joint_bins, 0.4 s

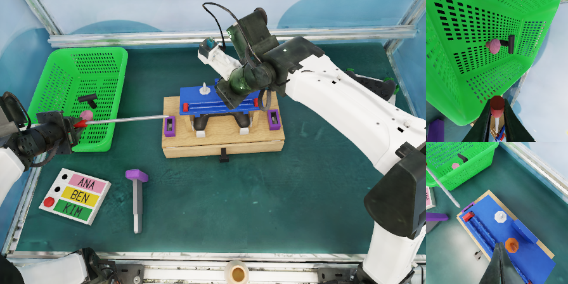R joints 35 114 107 -46 -11 -13, 411 17 197, 37 49 -79, 79 -62 -1, 0. L joints 24 79 48 -18 25 -75, 356 389 138, 72 -14 -68, 69 7 72, 19. Camera 2 6 708, 47 5 -88, 2 -100 -5

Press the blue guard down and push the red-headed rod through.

128 128 128 128 128 128 0 128 128 126 131 127 128 19
